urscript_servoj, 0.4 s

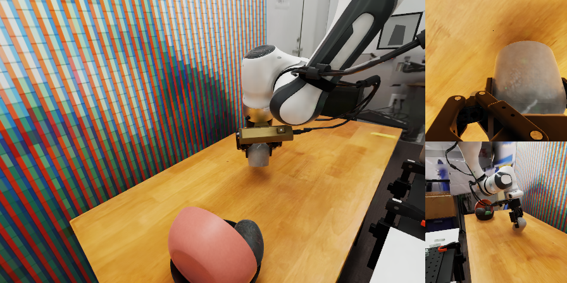R joints 52 34 -28 -119 -3 152 75, 574 197 66, 19 -23 -96, 70 71 -3, 75. Camera 188 685 424, 71 -55 -44, -64 -76 -8
servoj([0.9003, 0.5869, -0.4972, -2.0741, -0.0505, 2.6582, 1.3128])
rq_move(37)

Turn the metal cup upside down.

servoj([1.2370, 0.8084, -0.7653, -2.0795, -0.2331, 2.7737, 1.6655])
rq_move(153)
